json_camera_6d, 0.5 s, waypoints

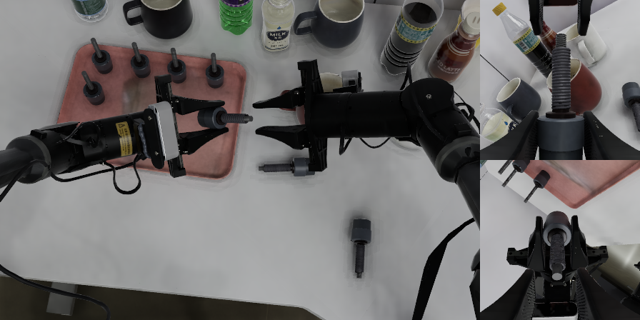R 34 -58 812, -86 -1 51, 13 96 24, 28. L -33 -62 866, 92 -21 34, 12 96 25, 32. Camera 950, 0 -34 -94
{"right": {"position": [0.034, -0.058, 0.812], "rotation": [0.490, -0.274, 0.827, 0.128, 0.962, 0.243], "gripper": 0.028}, "left": {"position": [-0.033, -0.062, 0.866], "rotation": [0.384, 0.188, -0.904, 0.124, 0.960, 0.253], "gripper": 0.032}}

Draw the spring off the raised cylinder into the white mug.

{"right": {"position": [0.003, -0.055, 0.828], "rotation": [0.498, -0.270, 0.824, 0.136, 0.963, 0.234], "gripper": 0.029}, "left": {"position": [-0.034, -0.061, 0.866], "rotation": [0.384, 0.187, -0.904, 0.124, 0.960, 0.251], "gripper": 0.018}}
